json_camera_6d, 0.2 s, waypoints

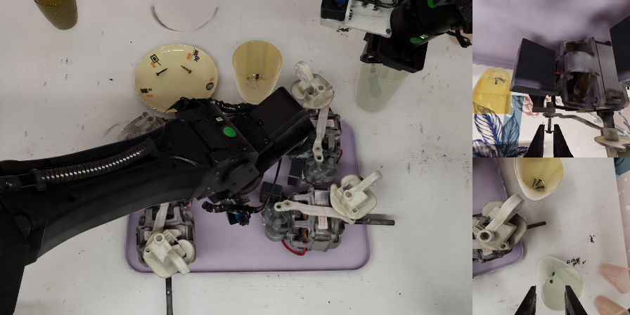R 194 -158 683, -26 9 96, 24 -96 16, 26. L -43 -36 702, -23 -27 93, -94 32 -14, 8. Camera 728, 0 -44 -90
{"right": {"position": [0.194, -0.158, 0.683], "rotation": [-0.936, -0.268, -0.231, 0.235, -0.959, 0.159], "gripper": 0.026}, "left": {"position": [-0.043, -0.036, 0.702], "rotation": [0.257, 0.909, 0.328, -0.938, 0.316, -0.141], "gripper": 0.008}}

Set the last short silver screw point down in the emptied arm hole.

{"right": {"position": [0.194, -0.158, 0.683], "rotation": [-0.935, -0.270, -0.230, 0.237, -0.958, 0.160], "gripper": 0.026}, "left": {"position": [-0.042, -0.035, 0.705], "rotation": [0.258, 0.908, 0.329, -0.939, 0.316, -0.138], "gripper": 0.003}}
